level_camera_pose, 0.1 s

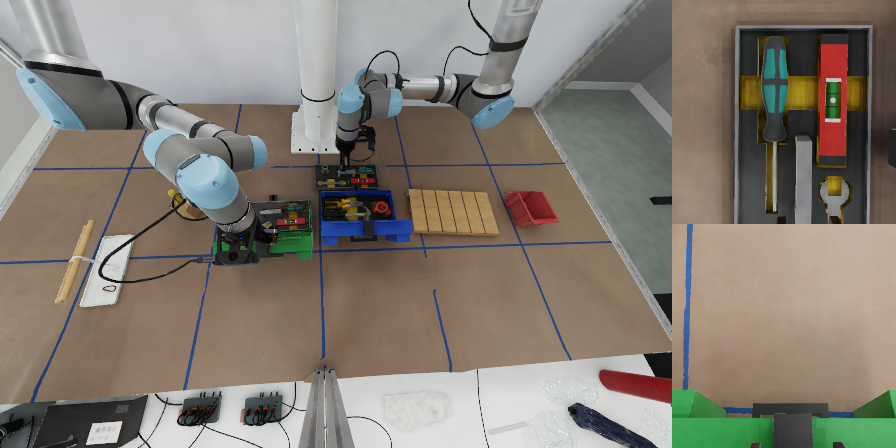R -184 600 207, 0 100 0, -100 0 -9, 53. L 66 725 597, 0 100 0, 6 0 -100, 31. Camera 807, 5 91 42, 100 -5 0
R454650302500600500400500491053 L517681399500600500506500400031

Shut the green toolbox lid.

R454658300500600500400500491052
